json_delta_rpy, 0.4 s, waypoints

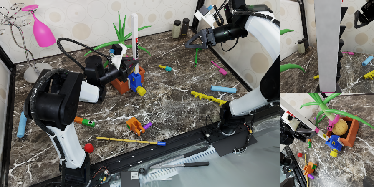R 265 -220 281, 40 80 -45, 60 -60 -54, 94. L 327 -11 207, 31 -95 2, -95 -31 -2, 16. Camera -237 166 730, 59 -21 -78, -34 -94 0

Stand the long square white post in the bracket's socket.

{"right": {"position": {"x": 0.0, "y": 0.0, "z": 0.5}, "rotation": {"roll": -0.1, "pitch": -0.1, "yaw": 0.2}}, "left": {"position": {"x": 1.9, "y": -0.7, "z": -12.0}, "rotation": {"roll": 0.7, "pitch": 1.4, "yaw": -0.5}, "grip": 0.00}}
